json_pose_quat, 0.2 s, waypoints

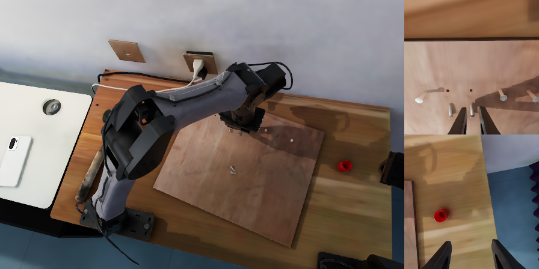R 236 -330 125, 32 -6 -95, -17 -99 0, 51. L 319 23 32, 1 -2 -100, -19 -98 1, 17. Camera 46 12 738, 31 16 -94, 21 -97 -10
{"right": {"position": [0.236, -0.330, 0.125], "rotation": [0.016, 0.983, -0.083, 0.165], "gripper": 0.051}, "left": {"position": [0.319, 0.023, 0.032], "rotation": [0.007, 0.995, -0.096, 0.006], "gripper": 0.017}}

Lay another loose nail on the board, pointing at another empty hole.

{"right": {"rotation": [0.016, 0.983, -0.084, 0.164], "gripper": 0.052}, "left": {"position": [0.317, 0.025, 0.025], "rotation": [0.000, 0.995, -0.096, -0.002], "gripper": 0.018}}
